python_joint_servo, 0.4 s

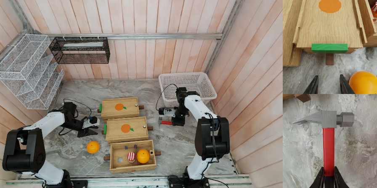R joints 3 100 75 -66 -9 -74, 307 -266 88, -2 16 -99, 97 -23 -6, 17. L joints 1 91 54 -49 45 86, 271 189 80, 4 -71 -71, -100 -7 1, 33. Camera -119 -62 882, 63 -1 -77, -2 -100 0
right.servo_j([0.046, 1.737, 1.303, -1.149, -0.160, -1.287])
right.gripper.move(0.017)
left.servo_j([0.016, 1.597, 0.943, -0.858, 0.793, 1.496])
left.gripper.move(0.033)

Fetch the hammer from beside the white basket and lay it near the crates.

right.servo_j([0.013, 1.698, 1.181, -1.033, -0.285, -1.474])
right.gripper.move(0.000)
left.gripper.move(0.034)
